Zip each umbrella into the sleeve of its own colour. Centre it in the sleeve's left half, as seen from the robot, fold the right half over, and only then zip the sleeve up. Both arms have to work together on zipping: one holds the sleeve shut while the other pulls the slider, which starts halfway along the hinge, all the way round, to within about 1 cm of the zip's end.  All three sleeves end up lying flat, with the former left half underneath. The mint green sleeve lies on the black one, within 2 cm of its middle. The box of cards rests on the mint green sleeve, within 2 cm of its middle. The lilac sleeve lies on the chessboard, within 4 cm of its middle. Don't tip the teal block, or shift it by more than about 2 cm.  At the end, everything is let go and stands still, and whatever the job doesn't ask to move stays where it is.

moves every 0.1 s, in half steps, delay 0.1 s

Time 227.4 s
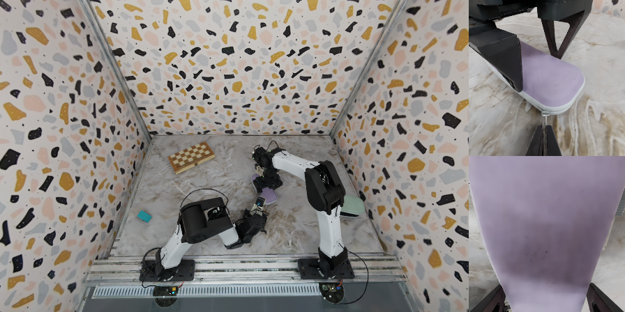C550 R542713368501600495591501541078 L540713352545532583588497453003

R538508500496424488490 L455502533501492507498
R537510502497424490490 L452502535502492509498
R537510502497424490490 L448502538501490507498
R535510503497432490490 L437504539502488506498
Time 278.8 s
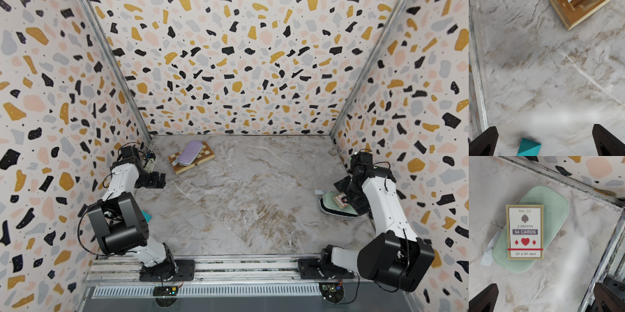C550 R620679343532594512538499407093 L416692368501593537600500498094

hold
hold
hold
hold
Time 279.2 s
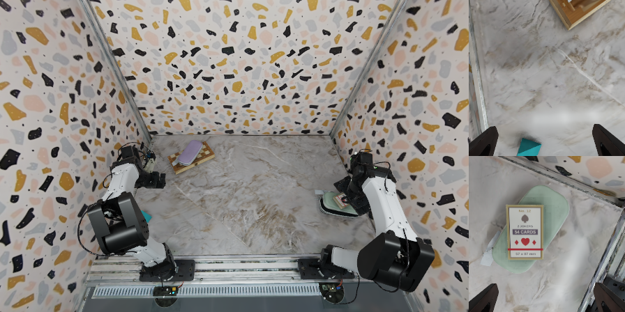C550 R620679343532594512538499407093 L416692368501593537600500498094

hold
hold
hold
hold
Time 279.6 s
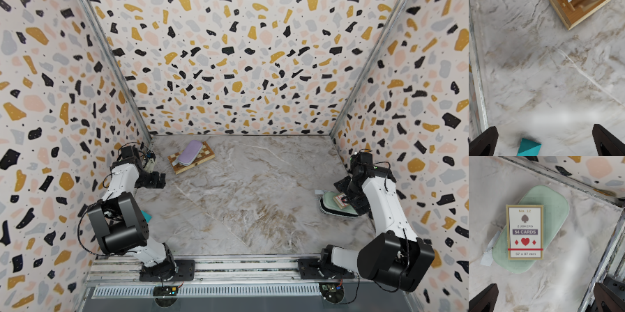C550 R620679343532594512538499407093 L416692368501593537600500498094

done
